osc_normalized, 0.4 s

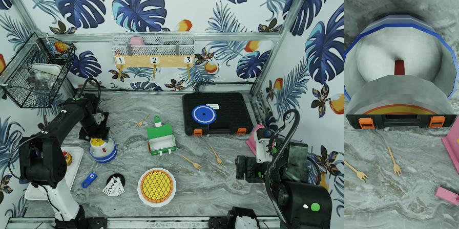R 135 -311 329, 65 0 -76, 0 -100 0, 94. L 350 284 118, 0 0 -100, -4 -100 0, 77. Camera -127 -58 898, 63 0 -78, -1 -100 0

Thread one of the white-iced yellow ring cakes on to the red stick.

[0.000, 0.000, 0.000, 0.000, 0.000, 0.000, -1.00, 0.017, -0.002, -0.049, 0.000, 0.000, 0.000, -0.60]
